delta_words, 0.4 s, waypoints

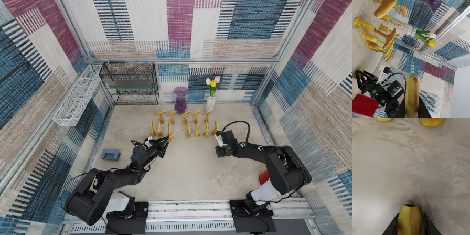R 265 869 432, -12 90 42, 97 1 26, 29. L -52 692 413, 69 3 73, -29 -90 31, 12. Camera 883, -1 78 63, 100 1 0

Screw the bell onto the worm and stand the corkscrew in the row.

R right 3 down 6 near 4 ccw 1 close 29 L right 0 close 12
